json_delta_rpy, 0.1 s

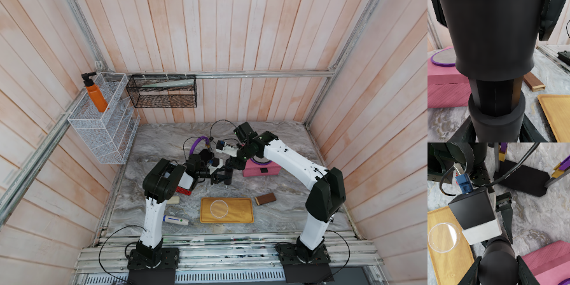R 340 -23 185, 18 46 -87, 94 -34 2, 38. L 341 -21 91, -1 -100 -9, -100 1 0, 43. Camera -115 59 895, 63 -1 -78, -3 -100 -1

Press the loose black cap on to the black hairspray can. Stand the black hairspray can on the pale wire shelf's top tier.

{"right": {"position": {"x": -0.2, "y": 0.0, "z": -0.8}, "grip": 0.00}, "left": {"grip": 0.00}}
